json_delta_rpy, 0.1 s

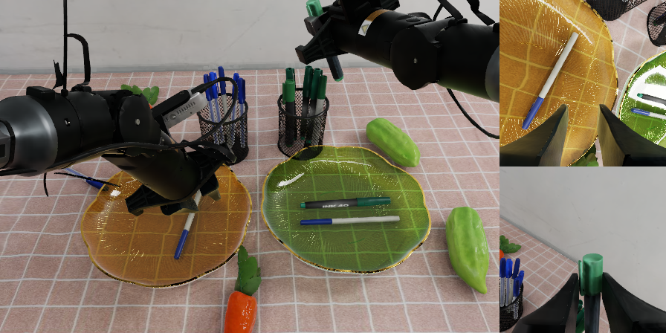R 570 -72 247, 89 35 -28, 43 -85 30, 22. L 387 99 84, 36 -28 -89, 27 -88 39, 28. Camera 6 26 517, 71 1 -70, -1 -100 -3

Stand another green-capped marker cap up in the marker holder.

{"right": {"position": {"x": -0.4, "y": 5.3, "z": 0.2}, "rotation": {"roll": 2.2, "pitch": -0.6, "yaw": 0.3}, "grip": 0.11}, "left": {"position": {"x": -2.6, "y": 5.4, "z": -1.9}, "rotation": {"roll": 4.0, "pitch": 0.8, "yaw": -5.4}, "grip": 0.29}}
